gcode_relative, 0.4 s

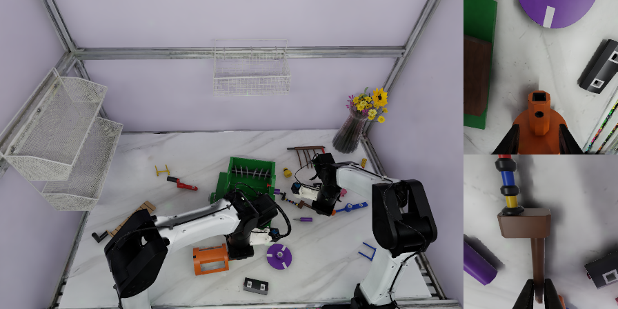R 334 -269 20, 4 -4 -100, 86 -50 6, 9. L 176 30 81, 0 0 -100, -99 -13 0, 41. Camera -116 60 878, 64 -2 -77, -2 -100 0

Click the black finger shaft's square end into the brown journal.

T1 G91 G1 X-0.4 Y0.3 Z0.0 A0.0 B0.1 C0.1 S0.0
T2 G91 G1 X0.0 Y0.0 Z0.0 A0.0 B0.0 C0.0 S41.5
